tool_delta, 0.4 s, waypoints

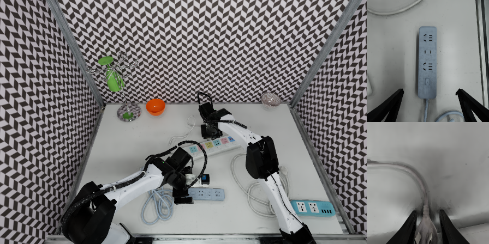R 131 868 592, -1 96 29, 100 -1 6, 37. L 25 805 280, 48 88 -2, -2 -1 -100, 93. Camera 883, -1 79 62, 100 1 0

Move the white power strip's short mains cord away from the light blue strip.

R503499503499504503499 L500500500500500500501
